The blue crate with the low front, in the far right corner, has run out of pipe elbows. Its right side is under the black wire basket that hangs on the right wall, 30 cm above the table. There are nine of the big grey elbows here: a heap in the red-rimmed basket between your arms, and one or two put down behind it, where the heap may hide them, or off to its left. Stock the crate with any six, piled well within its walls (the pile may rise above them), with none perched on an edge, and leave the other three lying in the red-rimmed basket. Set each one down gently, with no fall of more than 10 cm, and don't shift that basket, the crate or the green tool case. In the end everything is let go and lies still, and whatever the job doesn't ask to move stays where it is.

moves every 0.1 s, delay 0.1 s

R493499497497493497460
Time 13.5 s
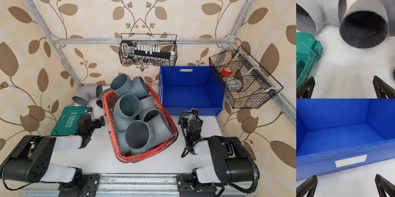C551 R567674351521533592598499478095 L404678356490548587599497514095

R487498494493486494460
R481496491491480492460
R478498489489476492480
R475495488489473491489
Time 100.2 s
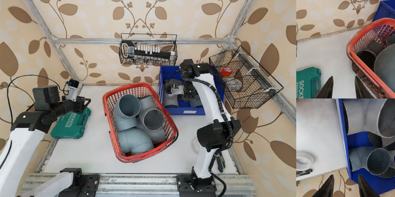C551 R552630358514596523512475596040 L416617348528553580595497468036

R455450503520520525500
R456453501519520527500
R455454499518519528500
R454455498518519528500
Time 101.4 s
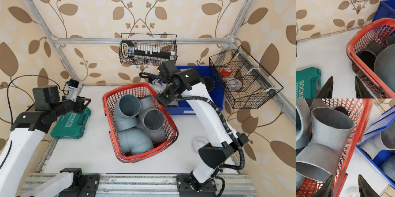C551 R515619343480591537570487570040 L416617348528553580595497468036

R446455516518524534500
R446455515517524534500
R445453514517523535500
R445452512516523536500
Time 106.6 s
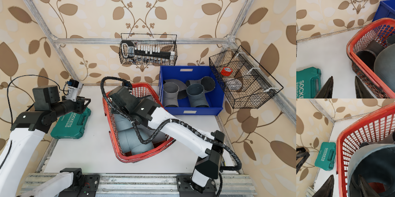C551 R460618337448559562585546527040 L416617348528553580595497468036

R497509509501502498460
R497510508501502498482
R498510508501502498492
R497510508501502498492
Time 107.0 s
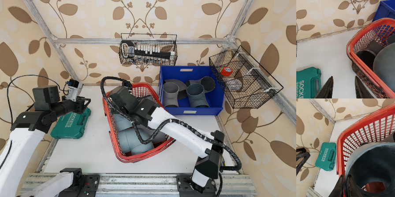C551 R459618337448558562584546527009 L416617348528553580595497468036

R497510508501502498492
R498499508502501498492
R500488508
R503474505503499499492
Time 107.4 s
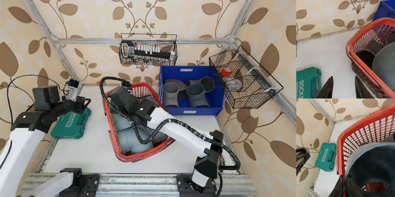C551 R459618337449558563585546527009 L416617348528553580595497468036

R507459503505498500492
R512439499508496503492
R516418496512494507493
R514425494511495509493
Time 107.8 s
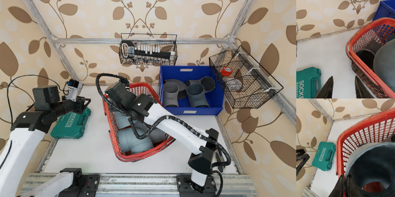C551 R459614339451561562587541529009 L416617348528553580595497468036

R515420490513494512492
R518417487514494513492
R518424487512495512492
R516429489511496513492
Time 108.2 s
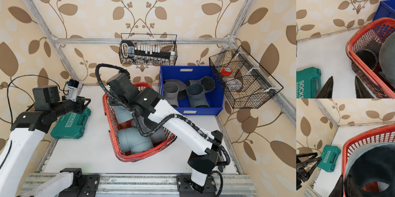C551 R460603339447555564584540536009 L416617348528553580595497468036

R521420488514496516492
R520432488511497514492
R527412486515496518492
R525415485515497519493
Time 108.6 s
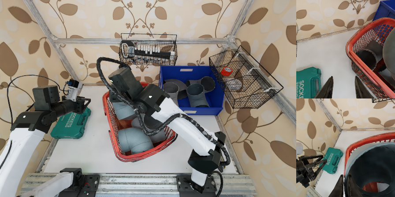C551 R462596339444551565583540539009 L416617348528553580595497468036

R523421485514497518492
R519432485512498516493
R526421489515499519492
R523427490514499519493
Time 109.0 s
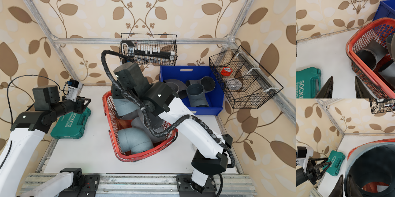C551 R465589338442546567581542542009 L416617348528553580595497468036

R522427490513499519492
R519431487513499518493
R528417487516499521493
R526421488516499520493
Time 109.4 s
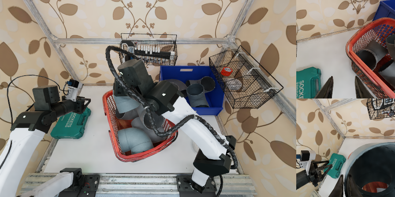C551 R467585339441542569580543542009 L416617348528553580595497468036

R525424488515499520493
R521430485514498518493
R527435488513500518493
R533440492513502517493
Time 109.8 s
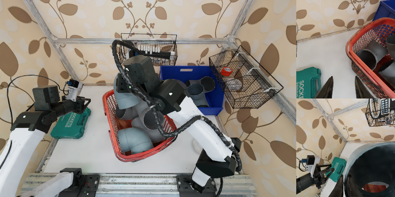C551 R470580340440536571578545543009 L416617348528553580595497468036

R538441494513503517493
R533440492513502517493
R528441490513501517493
R525447492513501516493
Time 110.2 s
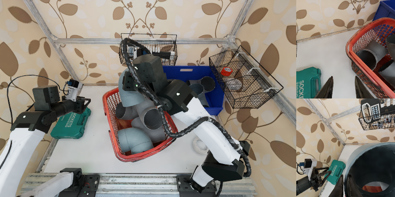C551 R477578342442533574579546541009 L416617348528553580595497468036

R524452492512501515493
R522452491512501514493
R521449490512501514493
R521449489511501514493
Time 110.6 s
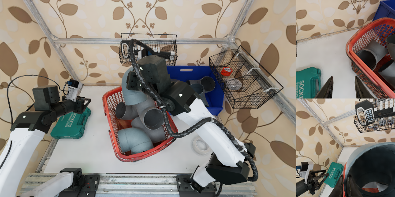C551 R480580344444532576580546539009 L416617348528553580595497468036

R523450490511501514493
R523451490511501514493
R521450488511500514493
R517450486511499514493
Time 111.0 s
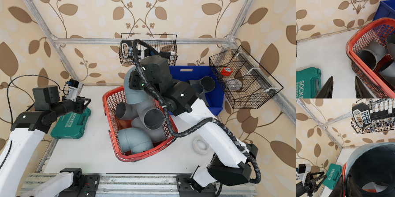C551 R482580345446531578580547537009 L416617348528553580595497468036

R514450485511499513493
R513450484511498513493
R513450484511498513493
R513450484511498513493
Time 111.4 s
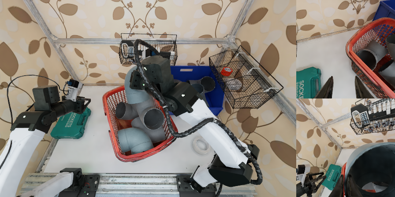C551 R483580345446531578580547537009 L416617348528553580595497468036

R512452485510499513493
R509460489509499511493
R504473495506499508493
R498488500503499504493
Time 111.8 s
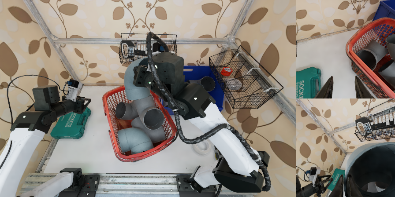C551 R487569341443519580576551541009 L416617348528553580595497468036

R496499502
R496503503
R497504503
R497503503
